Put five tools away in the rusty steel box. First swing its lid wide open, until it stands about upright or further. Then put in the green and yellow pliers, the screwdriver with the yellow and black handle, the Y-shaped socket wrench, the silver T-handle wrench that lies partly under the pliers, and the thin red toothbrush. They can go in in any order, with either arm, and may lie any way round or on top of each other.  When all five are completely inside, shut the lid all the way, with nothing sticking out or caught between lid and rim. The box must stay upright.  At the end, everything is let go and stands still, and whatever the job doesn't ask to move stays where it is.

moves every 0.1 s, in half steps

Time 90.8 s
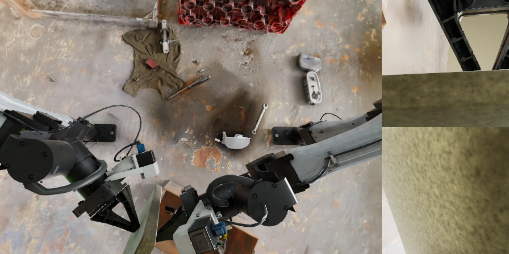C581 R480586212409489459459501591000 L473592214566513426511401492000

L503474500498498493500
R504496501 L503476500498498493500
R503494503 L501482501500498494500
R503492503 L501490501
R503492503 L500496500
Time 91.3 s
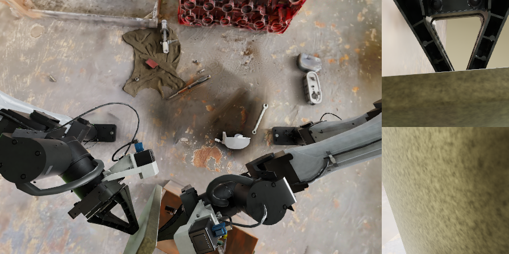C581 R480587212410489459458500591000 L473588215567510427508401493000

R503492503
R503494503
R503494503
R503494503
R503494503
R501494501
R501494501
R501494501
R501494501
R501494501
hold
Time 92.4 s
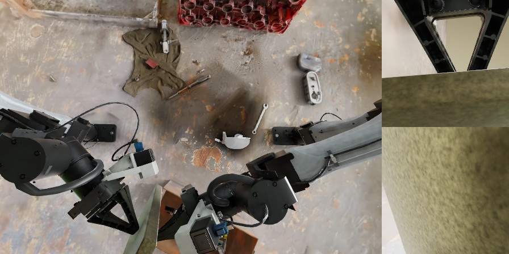C581 R480586212410489459459500591000 L473588215568510427507401493000

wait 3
R514500491500498500500
R529500484501494499500
R567508465503488497500
R595518447504480493500
R613540431505478489500
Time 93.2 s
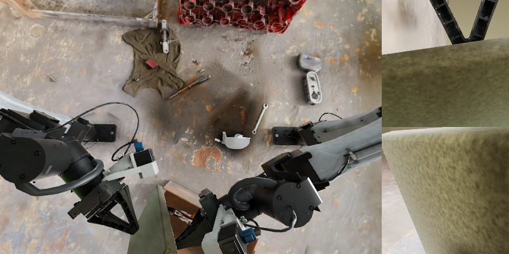C581 R492586208413489452452500588000 L473588215568510427507401493000

R615556433505482489500
R606580439508488486500 L499502501500500500514
R595592447510494484500 L494502503500500500509
R583600460511504486500 L487502507500500500523
R574602466511510486500 L479500510500500500517
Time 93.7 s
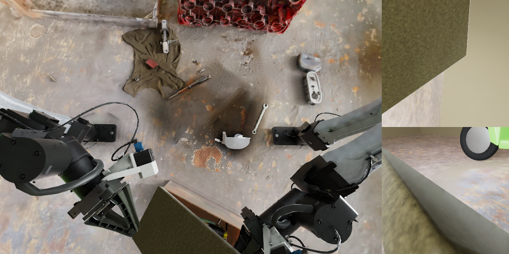C581 R516603194419501441441500581000 L473588215568511427508401493022

R565602476511516486500 L472500515499500499530
R558596483508520486500 L471502516499500499522
R547586492507522487500 L472512515500500503532
R538586495505524486500 L473520513501500504522
R530582501505522486500 L476520513501500504526
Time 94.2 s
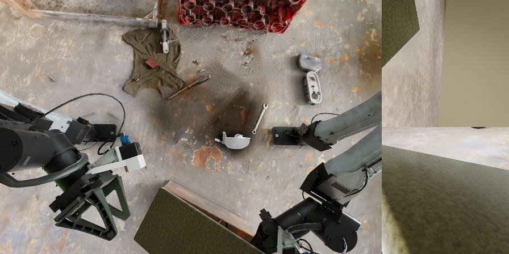C581 R529624189417515447446497584000 L467586218568509427506400494074

R527574504504520487500 L478518512501500504517
R521554509501516490500 L483518509500500503513
R520544511500514492500 L489518506500500503506
R519534512498510493500 L494520503
R521528512500508494500 L497520503
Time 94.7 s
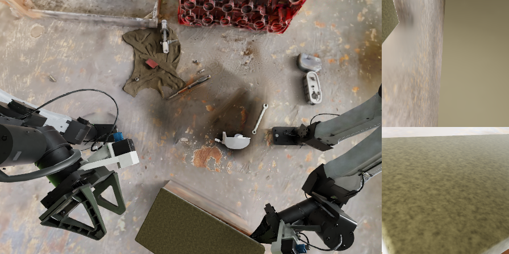C581 R534635192415522452451497587000 L465586219568508427506400494091

R521518512499506496500 L499520501
R520508511 L499520501
R523502511494504500500 L499516501
R526504511 L499508501
R536498515497502497500
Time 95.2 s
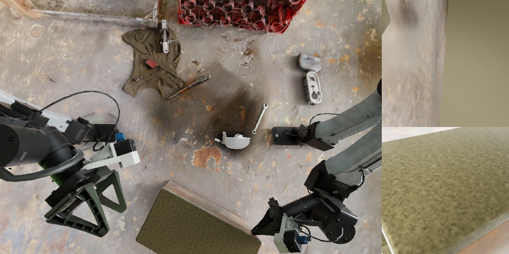C581 R539639195415524454452497587000 L464588219568510427507400493091

R543486519497502497500
R549482527504504487520
R550478529510504481520
R546448519502506480537
R538416504493508482525
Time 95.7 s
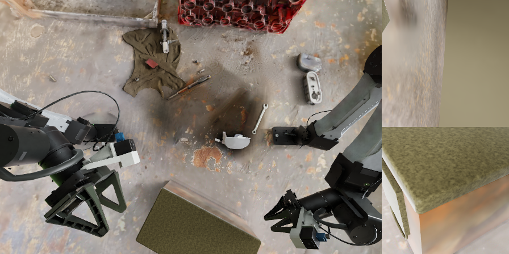C581 R550636201419539456449491586037 L464588219568510427507400493091

R537414502493508479536
R538422504494508477525
R535428501494508480530
R532432498493508482519
R524448495493508487515
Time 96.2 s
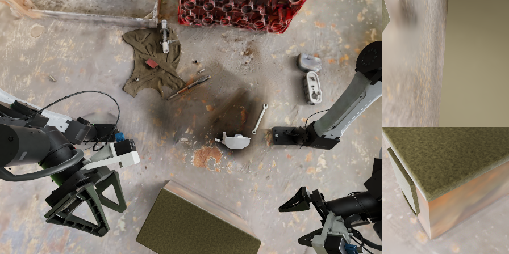C581 R558624204425553460450494586087 L464588219568510427507400493091

R515464493493506490507
R508480491494504494500
R504486490
R505490489
R504492490
